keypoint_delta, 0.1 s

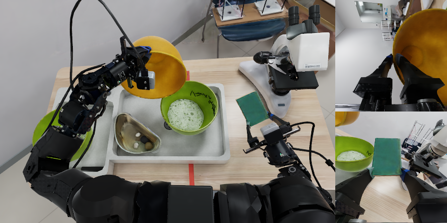R 223 657 279, -26 20 95, 90 -31 31, 55. L -98 475 421, 61 24 75, -12 97 -21, 5. Camera 864, -8 90 43, 100 9 0

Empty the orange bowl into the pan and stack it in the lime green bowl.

R503501499538491513463517487 L494499499492483513485493512
